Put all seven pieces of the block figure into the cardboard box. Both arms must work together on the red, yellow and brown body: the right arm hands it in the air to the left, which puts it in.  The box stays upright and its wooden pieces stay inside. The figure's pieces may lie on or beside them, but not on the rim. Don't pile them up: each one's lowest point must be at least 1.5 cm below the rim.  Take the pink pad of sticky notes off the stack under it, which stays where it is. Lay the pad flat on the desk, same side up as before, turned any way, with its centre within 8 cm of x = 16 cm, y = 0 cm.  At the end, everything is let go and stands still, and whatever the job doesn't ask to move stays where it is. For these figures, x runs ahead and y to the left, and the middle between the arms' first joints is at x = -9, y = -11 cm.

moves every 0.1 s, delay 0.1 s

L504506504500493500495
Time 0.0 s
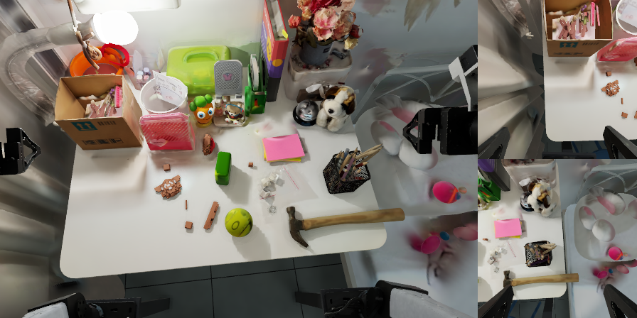C566 R584609312497587549600500505095 L406612301496590544600500508094

L509513509501486499495
L526528514500480498500
L537537517500477497500
L547544518501475497500
L550548519502473497500
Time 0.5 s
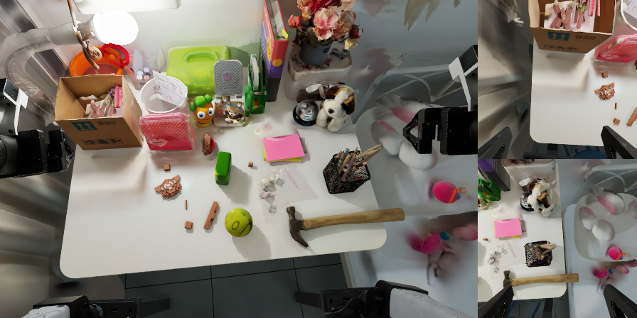C566 R584609312497587549600500505095 L417624303494593537598499519090

L551551519503473497500
L552555519502473497500
L552556518503473498500
L554556517503474498500
L551555515504477499500
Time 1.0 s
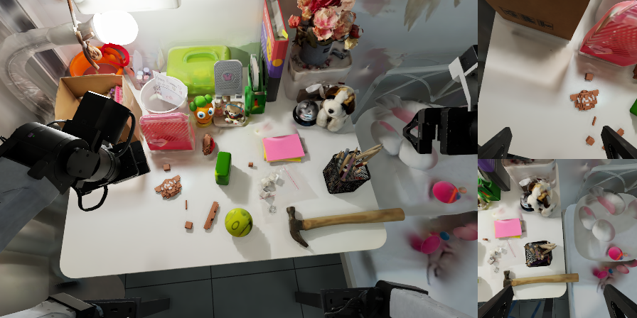C566 R584609312497587549600500505095 L445650307487595529591499541090

L548556513504480499500
L529548509503486502500
L514541505500491504500
L501523504501494504500
L496511503501496503500
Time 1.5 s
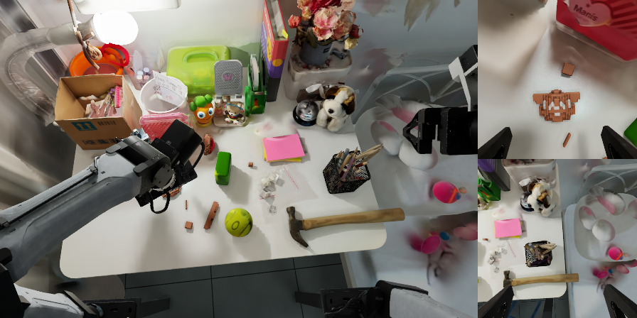C566 R584609312497587549600500505095 L459668309484595526585500552090

L494503501502497503500
L493502500501498504500
L493502499500499504500
L493502499500499504500
L494502498499499504500
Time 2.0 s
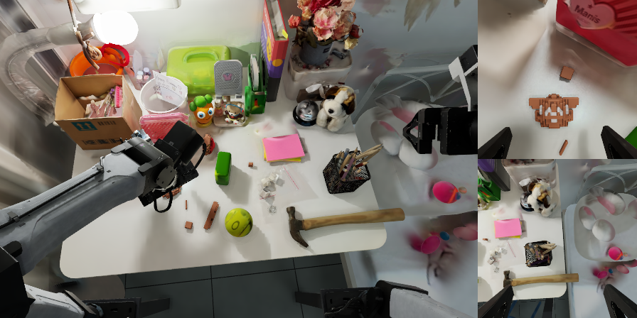C566 R584609312497587549600500505095 L458669310483594528584499554090

L495502498499499503500
L496502498
L498502498
L499502498
L499502498
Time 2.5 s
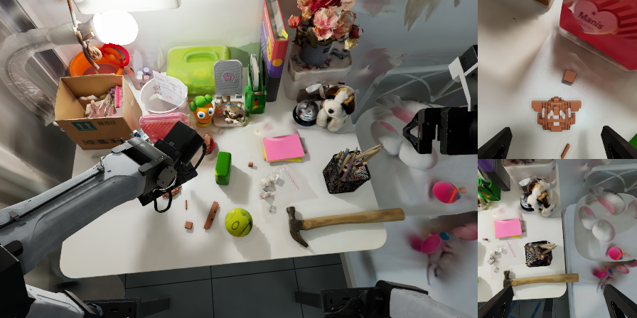C566 R584609312497587549600500505095 L458670310481594528584501555090

hold
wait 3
L502508505501501499500
L503517511503502498500
L502524512502502498500
L501525513502501498500
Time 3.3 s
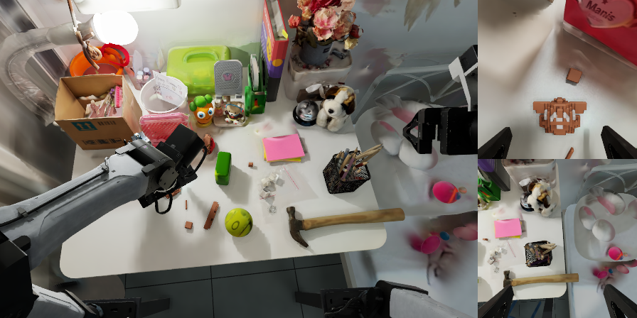C566 R584609312497587549600500505095 L457673310479594527584503555090

L500518513503501498500
L500514512503501498500
L500510509502501498500
L500509508
L500506506
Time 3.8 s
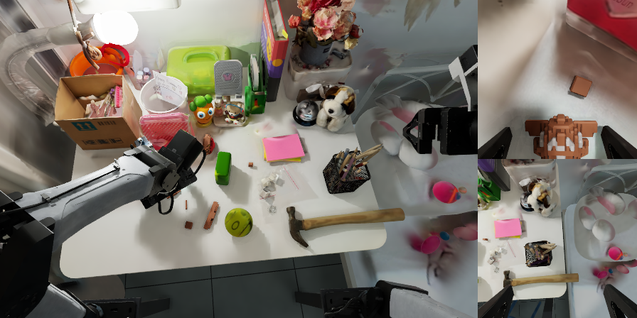C566 R584609312497587549600500505095 L456681311479594526583503555090

L501503505
L502500505
L502500505
L501500504
L501500503
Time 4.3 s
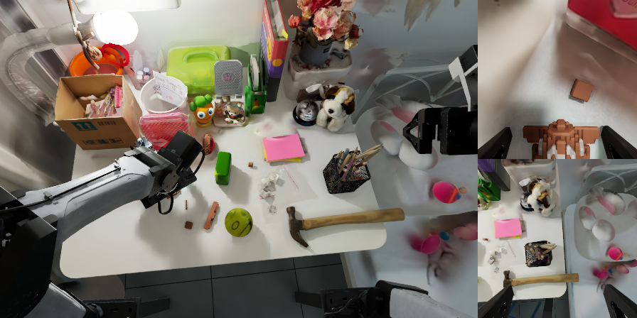C566 R584609312497587549600500505095 L455682312479594527584502555090

L501500502
L502500501
hold
hold
hold
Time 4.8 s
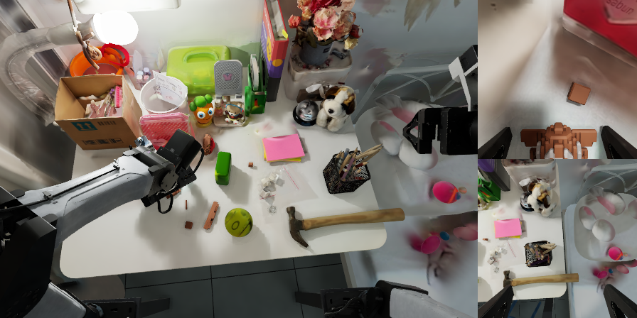C566 R584609312497587549600500505095 L455682313480594528584501554090

hold
hold
L500500500499500500471
L500500500499500500471
L500500500499500500485
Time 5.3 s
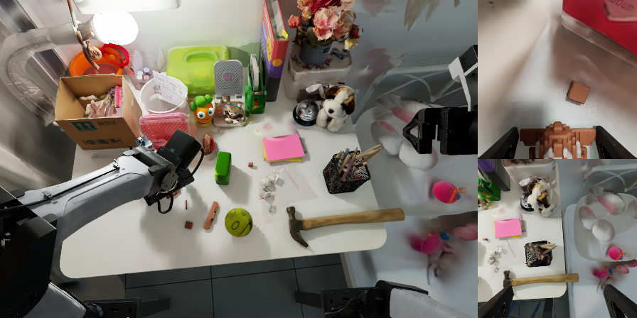C566 R584609312497587549600500505095 L456682313481594528584501554071

L500499501500500500491
L501499501500500500491
L501499501500500500491
L500489495499500502490
L499479488497499503490
L500464492501502503490
L500451498506505503490
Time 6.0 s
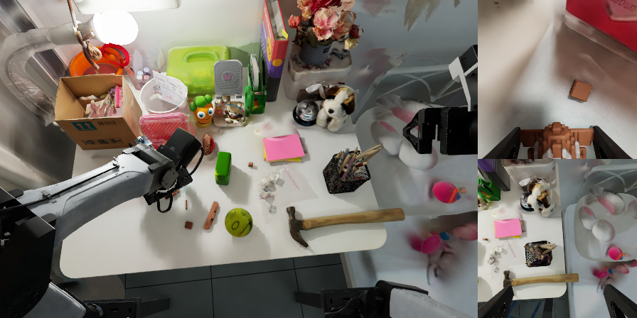C566 R584609312497587549600500505095 L455680312479595525584504554071

L492436516517510503490
L483426532525515504490
L472421543531517506490
L465419549534517507490
L463418552537517508490
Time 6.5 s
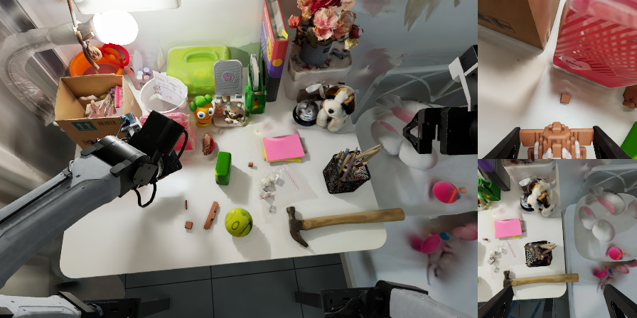C566 R584609312497587549600500505095 L451658319483587546590495543071

L465418553539517509490
L466419559543517510490
L467418565546517511490
L468427569547517512490
L469432571548517513490
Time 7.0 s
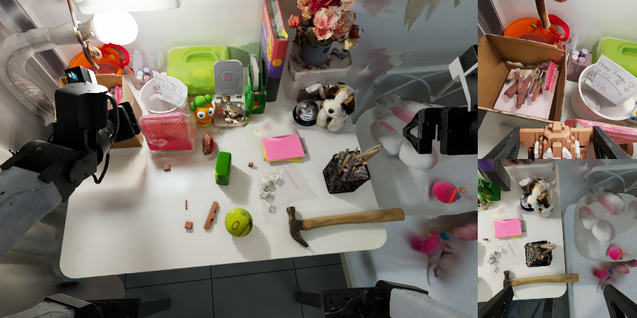C566 R584609312497587549600500505095 L432635339486558580596490525071

L474448565543516513490
L479462558539514512490
L484483541528511509490
L486499528521508506490
L495493514516506504490
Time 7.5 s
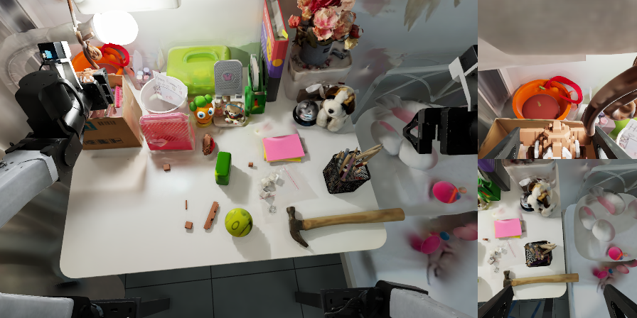C566 R584609312497587549600500505095 L416633361489528595599497512071

L502484507513505502490
L507473503513504501490
L507471502512503501490
L506475501510502501490
L505478500509502501490
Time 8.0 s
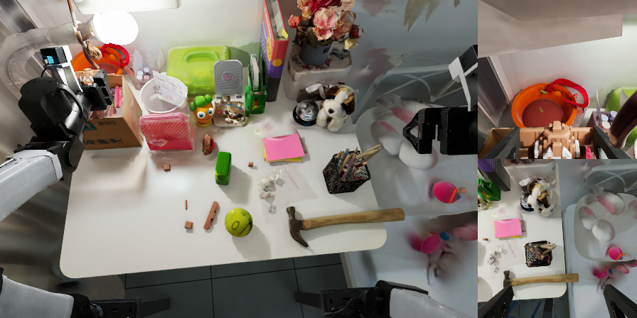C566 R584609312497587549600500505095 L414635364491523597600499509071

L504481500508502500490
L503484499506501500490
L503489498504501500490
L502492498
L500494498
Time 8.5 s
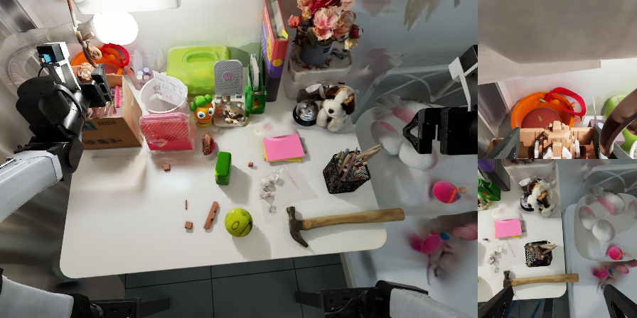C566 R584609312497587549600500505095 L415631364493517598600499508071

L500497499
hold
L500502500
L500502500
L500502500
L500502500
L500503500
L500502500
L500502500
L500502500
L498520498492500500490
L497538495484499500490
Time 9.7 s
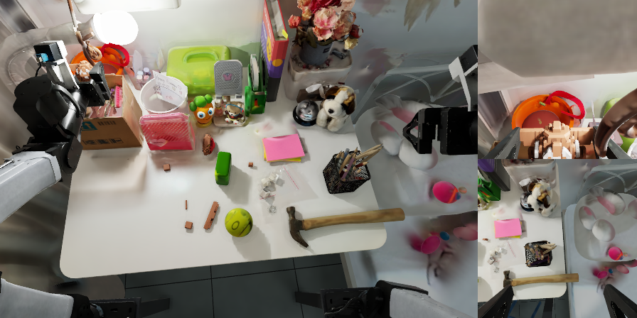C566 R584609312497587549600500505095 L415630364493516598600498508071

L497551492476499500490
L497558490470499499490
L497553490469499499490
L498544491469499499490
L499539492470499499490
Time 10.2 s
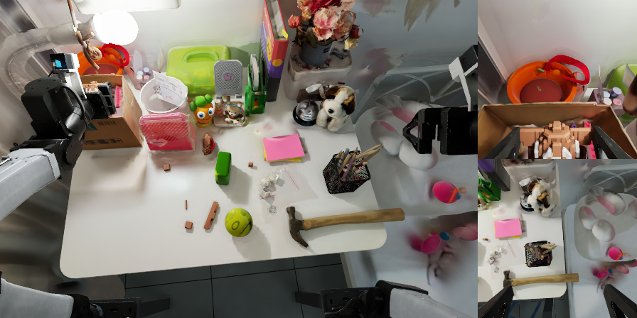C566 R584609312497587549600500505095 L415644360493542591600500508071

L499541490468499498490
L500543488467499498490
L500541487467499498490
L500536488471499498490
L500531490474499498490
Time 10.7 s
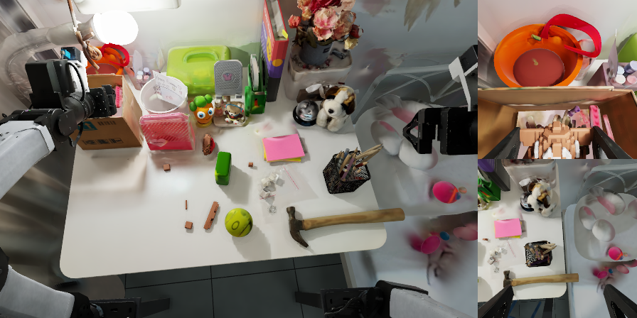C566 R584609312497587549600500505095 L415651359494568573600501508071

L500524495481499498490
L500517500487499499490
L500514500491499499490
L500512500494499499490
L499511500495499499514
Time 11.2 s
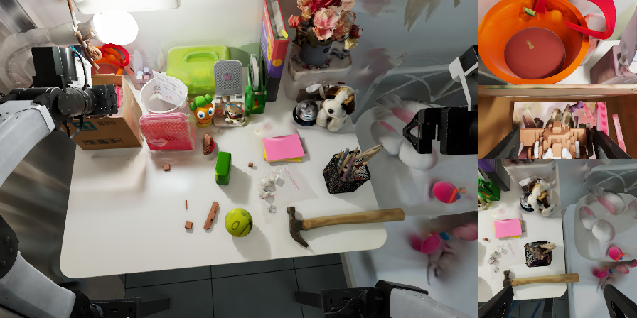C566 R584609312497587549600500505095 L415655359494578562600501508071

L499510501496499499510
L499510502496499499506
L499509502497499499500
L499508501497499499500
L500506499
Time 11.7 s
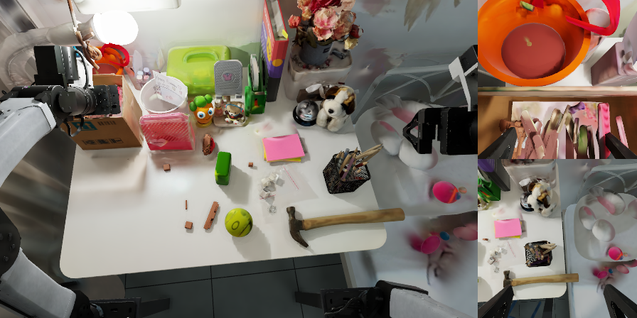C566 R584609312497587549600500505095 L415656359495580560600501507080

hold
hold
hold
hold
hold
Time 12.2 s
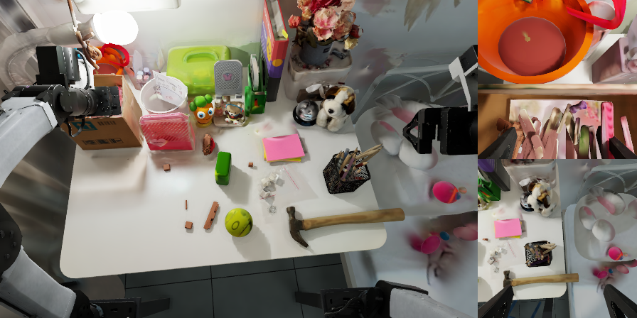C566 R584609312497587549600500505095 L415657359495581558600500508080

hold
L499492506508500501500
L499483512515500501500
L498481511519500501500
L498477508520500502500
L498468507521500502500
L498466507521500502500
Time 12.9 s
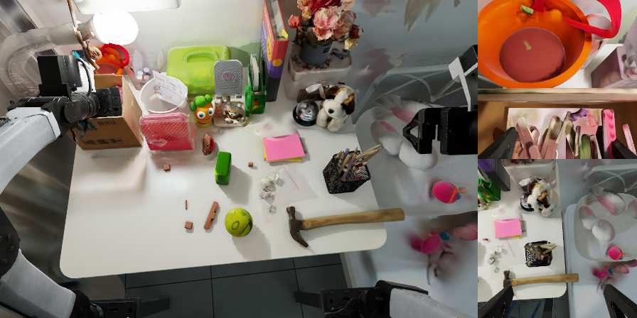C566 R584609312497587549600500505095 L415657361495574567600500508080

L498466506521500502500
L498467505521500502500
L498467505521500502500
L498466505521500502500
L498462506523500502500
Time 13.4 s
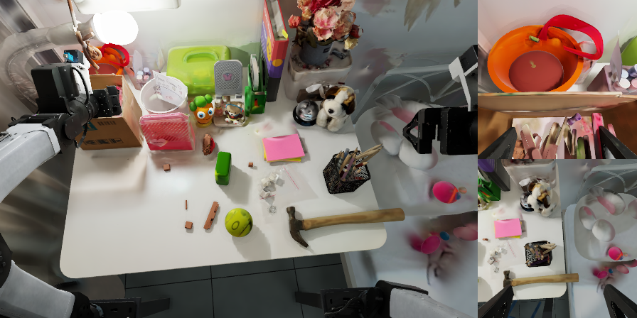C566 R584609312497587549600500505095 L415652362494560580600499508080

L498459506525500502500
L498456505527500502500
L498454504528500502500
L499453502527500502500
L499452501526500502500
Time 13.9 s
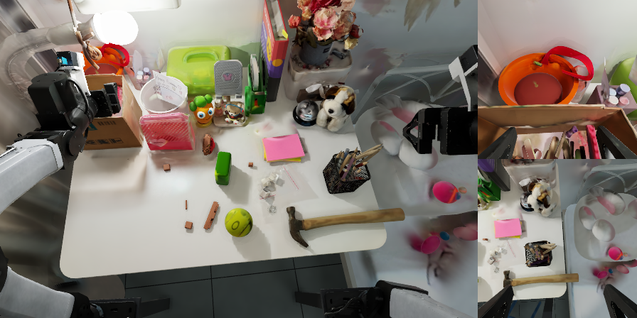C566 R584609312497587549600500505095 L415647364494543590600498508080

L499452500524500502500
L500454499522500502500
L502459496516500502500
L504464493510499502500
L515475482500500502500
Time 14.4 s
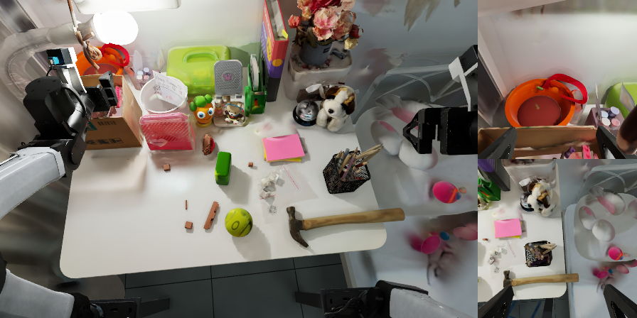C566 R584609312497587549600500505095 L415638365494526596600498507080

L525487473493501503500
L539501459485503504478
L543514450479504505478
L546526437473506506466
L547532428470507507477
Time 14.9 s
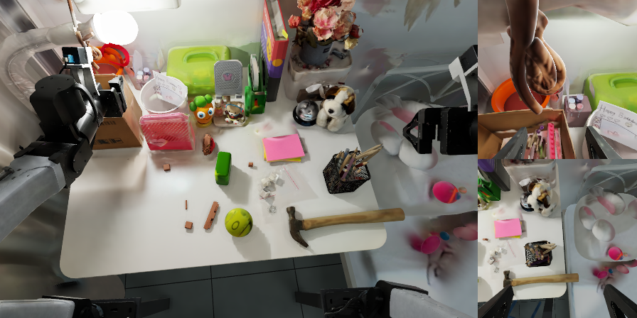C566 R584609312497587549600500505095 L430633355500536593600501500054

L547532422468508506484
L546530420468509505495
L542532423468508504500
L540530427469508503500
L538533431470507503500
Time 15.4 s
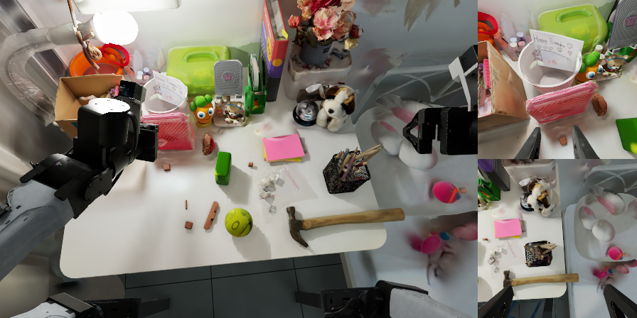C566 R584609312497587549600500505095 L457643326514570570598501479033

L537537432471506502500
L538543434470506502500
L540547436469507502500
L540546442471507502500
L540542448475507501500
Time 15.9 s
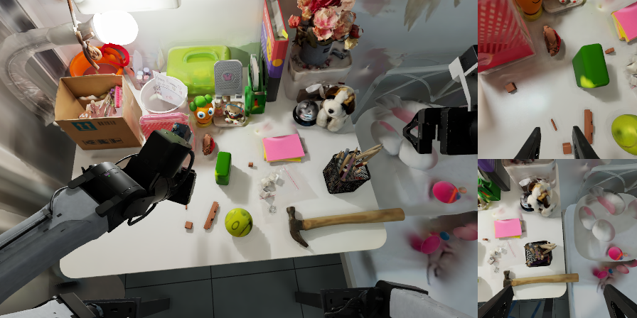C566 R584609312497587549600500505095 L474657304519589541595494468033

L529536463482505502500
L518532477489503502500
L507519489494501502500
L503508496
L500502498
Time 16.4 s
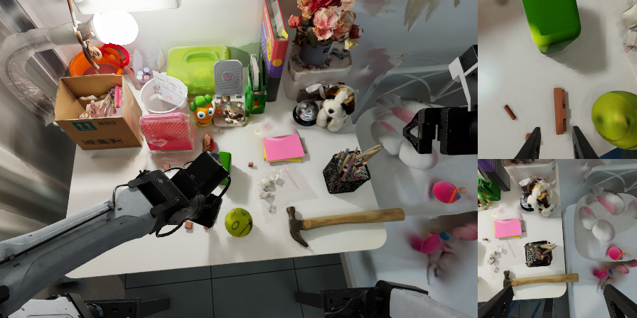C566 R584609312497587549600500505095 L484670293518596520593490464033

hold
hold
L505507503502500498500
L511515508503499497500
L511523508502499498500
L507530504
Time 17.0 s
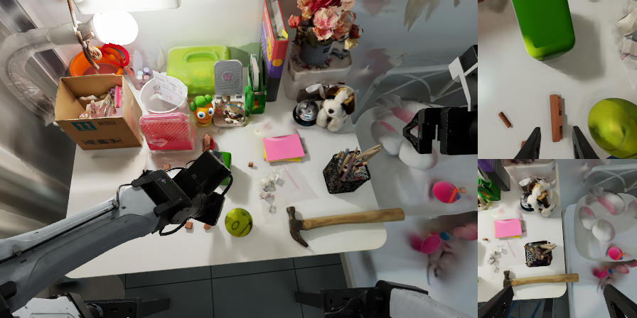C566 R584609312497587549600500505095 L487671295521595522593488464033

L502527500
L500522500500500502500
L499517499
L497515498499500503500
L495512497
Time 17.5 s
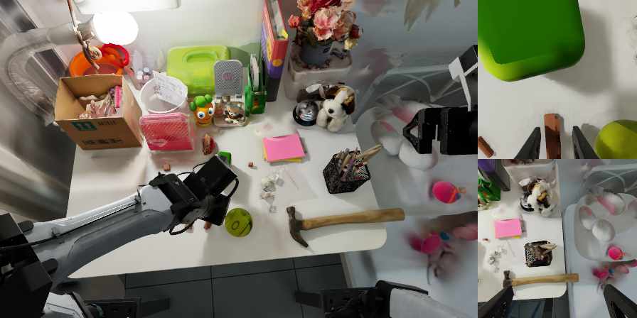C566 R584609312497587549600500505095 L489679296520595522593488465033

L494509496
L494507497
L495506497
L495506497
L494506497
L494506497
L495505497
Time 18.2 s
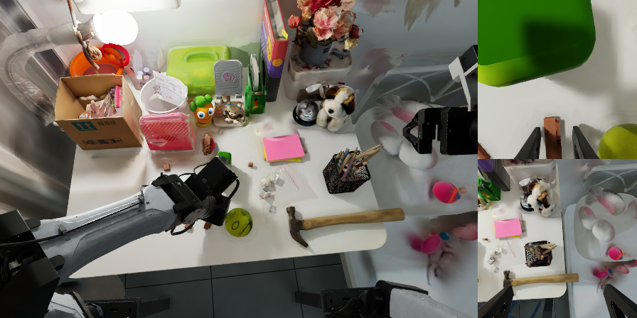C566 R584609312497587549600500505095 L488681296519596521593489465033

L497503499
hold
hold
hold
L500500500500500500467
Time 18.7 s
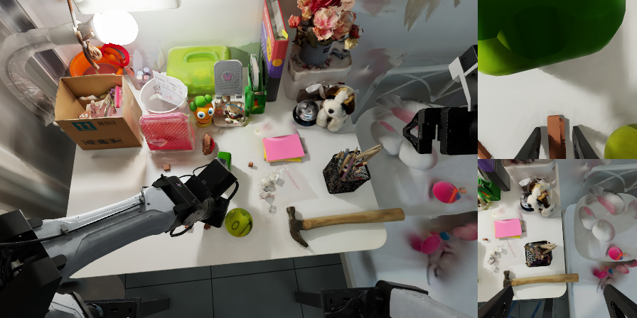C566 R584609312497587549600500505095 L487682295518596521593490465033

L500500500500500500467
L500500500500500500487
L500500500500500499488
L500500499500500500488
L494490494499500501490
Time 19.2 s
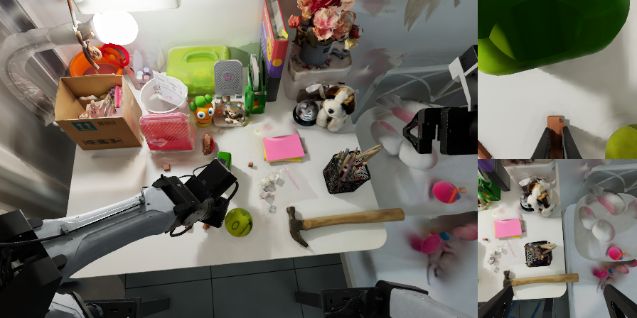C566 R584609312497587549600500505095 L487682295518596521593490465013

L489481489498501503490
L484466492500501503490
L483452497504501501490
L475441517512499499490
L468437535519498498490
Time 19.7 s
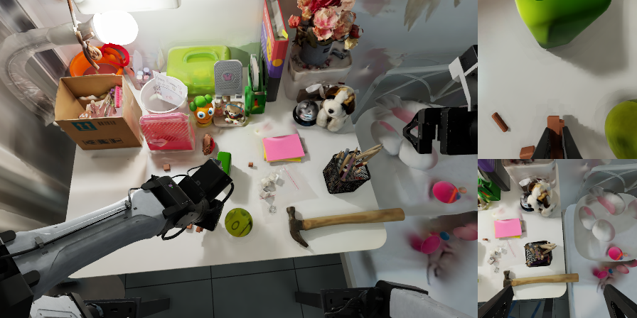C566 R584609312497587549600500505095 L483675293516597521593493464013

L456438549524495498490
L450440554527494499490
L448441553529495499490
L448442553529495500490
L448441554530495500490
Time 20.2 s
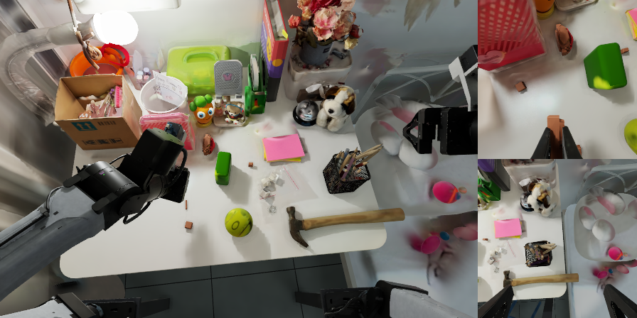C566 R584609312497587549600500505095 L466655310515586548596498473013

L450439555531495499490
L449437556533494499490
L448436556535494499490
L447435558537494500490
L447433559538494500490
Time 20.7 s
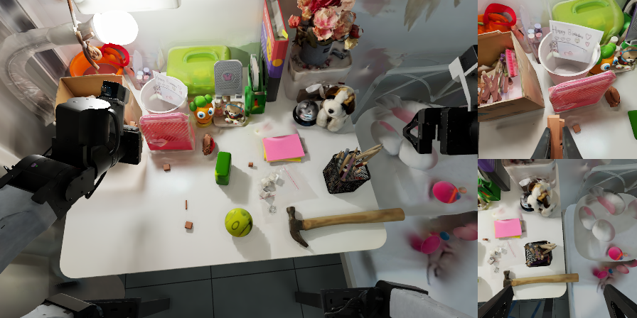C566 R584609312497587549600500505095 L442638330505566575599506488013

L449434561540494501490
L451439564541494502490
L460454562538495502490
L467463557535496502490
L480484544526498501490
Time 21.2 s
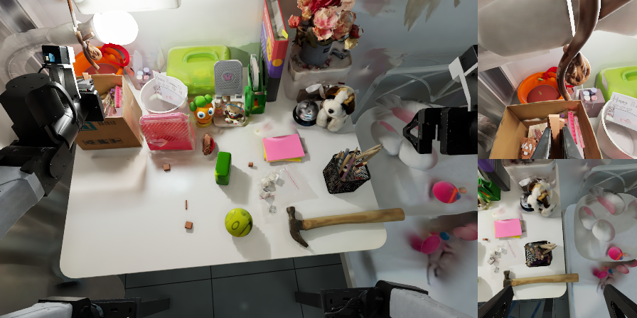C566 R584609312497587549600500505095 L420627353491534594599510506013

L487499533518499501490
L494494519514501501490
L496485510512501501490
L497475504511501501490
L498474503510501501490
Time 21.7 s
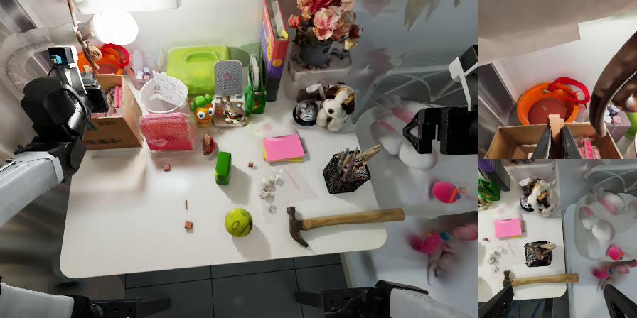C566 R584609312497587549600500505095 L416633362488523597599509510013

L498478502508501501490
L498480502507502501490
L498483501506501501490
L499487500504501501490
L501490500503501500490
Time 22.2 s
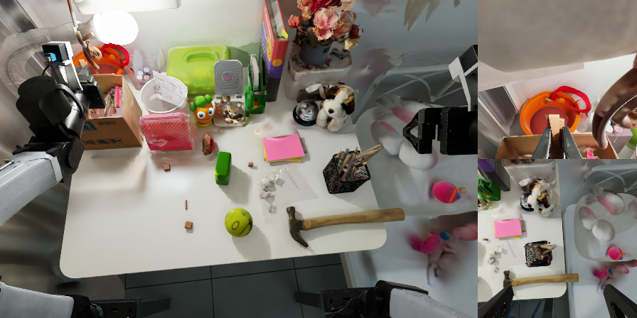C566 R584609312497587549600500505095 L415630363489518598599509510013

L501492500
L500493499
L500494499
L499495499
L499498500
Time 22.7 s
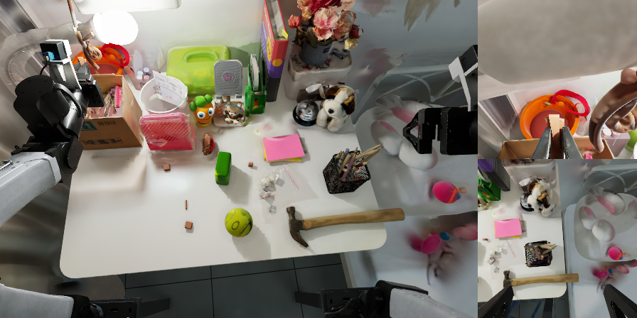C566 R584609312497587549600500505095 L415628363490516598599509509013

hold
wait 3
L502517500493500497490
L503533499488500495490
L504548497480500493490
L506559496473500492490
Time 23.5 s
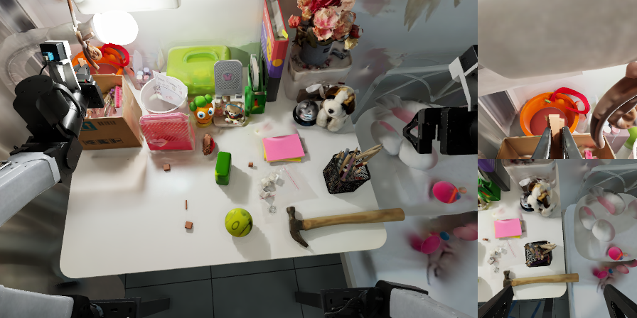C566 R584609312497587549600500505095 L415630362490520597599508509013

L506561495469499492490
L507561493467499492490
L507558489467500493490
L507556487466500494490
L508552486467500495490
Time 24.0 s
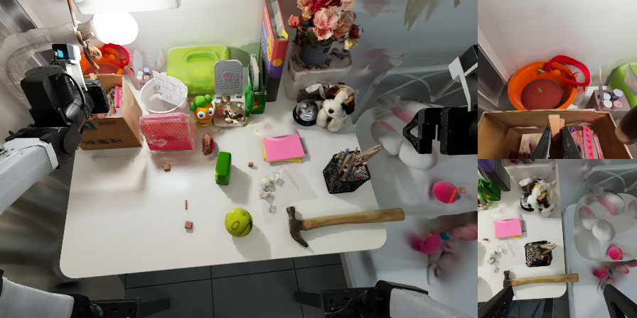C566 R584609312497587549600500505095 L416642362492547588600502508013

L508549486467500496490
L507544486470500496490
L506540488472500497490
L505533491479500498490
L505526495484500498490
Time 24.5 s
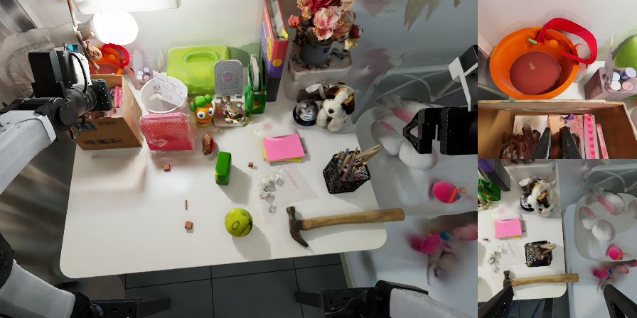C566 R584609312497587549600500505095 L417649362494569572600500508013

L504523494488500499490
L504521494491500499490
L504520494492500499514
L504520494493500499512
L504519495493500499510
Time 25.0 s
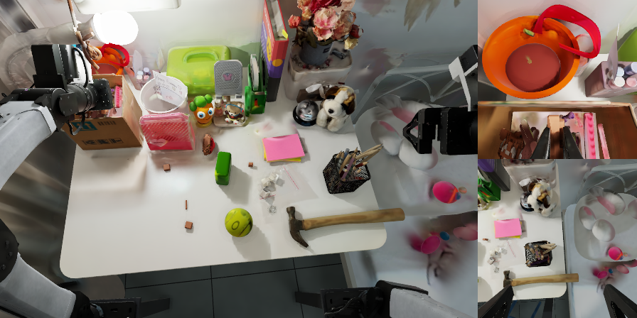C566 R584609312497587549600500505095 L417651362495573568600500508019

L504518495494500499500
L503516496495500499500
L502510497497500500500
L502505498
L502502499
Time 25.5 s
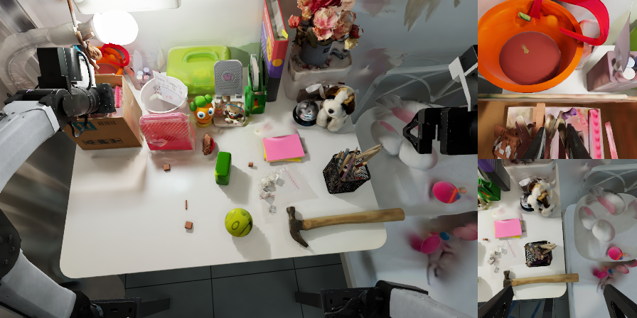C566 R584609312497587549600500505095 L417655361495577564600500508024

L502502499
L501502499
L500502499
L500502499
L500502499
L500502499
L500502499
L500502499
hold
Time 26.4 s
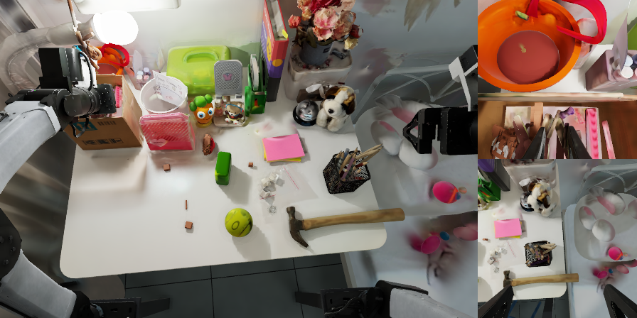C566 R584609312497587549600500505095 L418655360495577564600500508024

hold
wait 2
L499492505506500500500
L498486509512500501500
L498481510515500501500
L498472510518499502500
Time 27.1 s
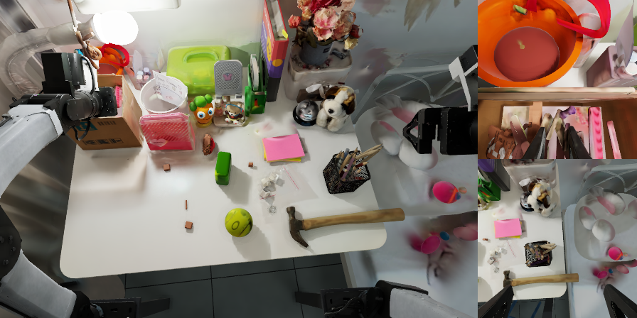C566 R584609312497587549600500505095 L418658361495575566600500507024

L498465509520499502500
L497462507521499502500
L496461507521499503500
L496461506521499503500
L496460506521499504500
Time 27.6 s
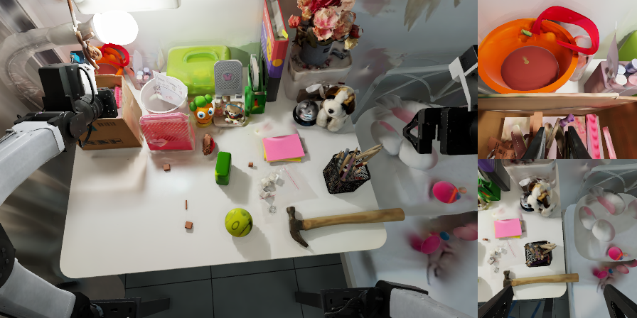C566 R584609312497587549600500505095 L418654362495563577600499507024

L495461505520499504500
L495460505520499504500
L494459504520499504500
L494458504521499505500
L493454504522499506500
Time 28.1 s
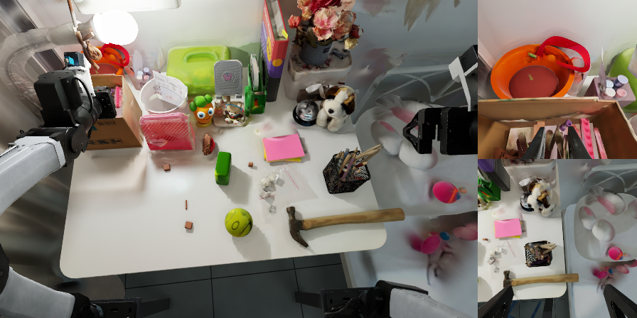C566 R584609312497587549600500505095 L417649362494548588600500507024

L493451504522498506500
L492449503522498506500
L492447502522498507500
L493448501521499507500
L492451500518498507500
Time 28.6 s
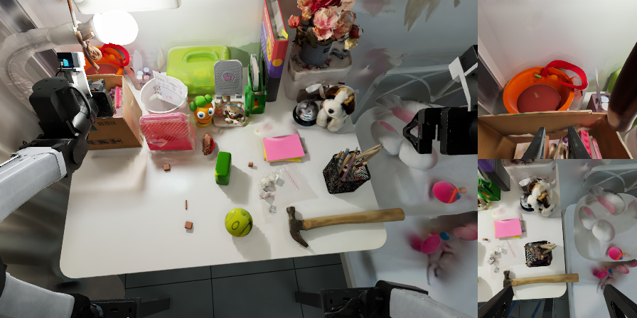C566 R584609312497587549600500505095 L417642363492534594600504507024

L491452499516498507500
L491459490509496504500
L492465482503495501500
L499479465497493498500
L504494452491491496500
